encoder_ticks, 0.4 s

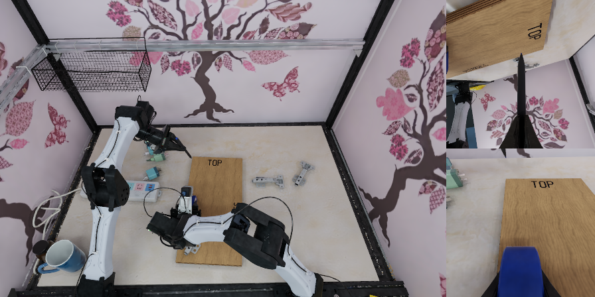R joints 68 125 80 -20 58 60, 302 66 54, 87 -10 -48, -11 -99 2, 30. L joints -8 145 149 -89 56 -80, 467 97 176, -6 -83 -56, 94 -23 24, 8. Camera -118 -52 883, 63 0 -77, -2 -100 -1
2818,3468,2957,1823,2706,2726,30,1957,3696,3746,1035,2688,1141,8

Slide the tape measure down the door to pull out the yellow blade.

2819,3431,2984,1768,2710,2725,0,1956,3690,3740,1041,2688,1141,0
